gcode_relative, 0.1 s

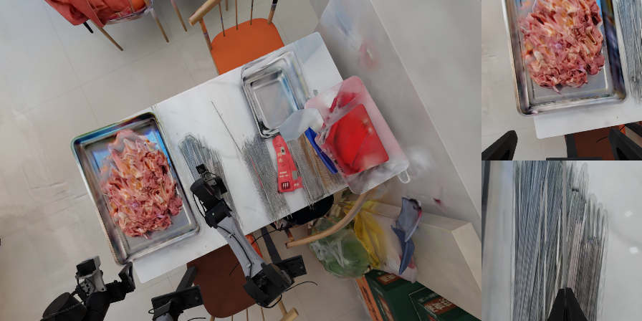R 461 -52 77, 49 6 -87, 15 -99 1, 2. L 275 271 314, 44 -1 -90, -1 -100 1, 92. Camera 454 -176 1031, 5 -2 -100, -27 -96 0

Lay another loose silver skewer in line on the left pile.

T1 G91 G1 X-3.1 Y3.2 Z-6.2 A0.2 B-0.1 C0.2 S0.0
